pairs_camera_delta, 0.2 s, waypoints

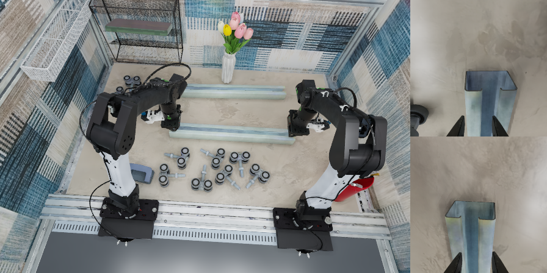R 346 -18 951, -2 43 90, -7 90 -43, 28. L -126 -40 961, 2 46 89, 5 -89 46, 25. Camera 877, 2 -51 -86

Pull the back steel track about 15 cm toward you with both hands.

R: position x=+2 y=-28 z=-5 rotation rx=+1.9 ry=-0.1 rz=-0.5 grip=+5 | L: position x=+1 y=-39 z=-7 rotation rx=+2.8 ry=+0.2 rz=+0.0 grip=+11
